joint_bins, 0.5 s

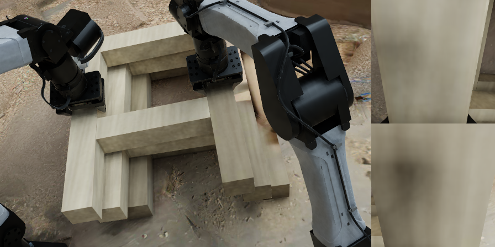R joints 36 114 102 -68 6 21, 351 -78 130, 20 2 -98, 23 -97 2, 53. L joints -26 90 74 -65 -7 -39, 290 196 133, 20 5 -98, 24 -97 -1, 55. Camera -252 -202 754, 61 22 -76, 14 -98 -17

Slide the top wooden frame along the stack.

127 128 127 129 128 127 108 128 128 128 128 128 128 106
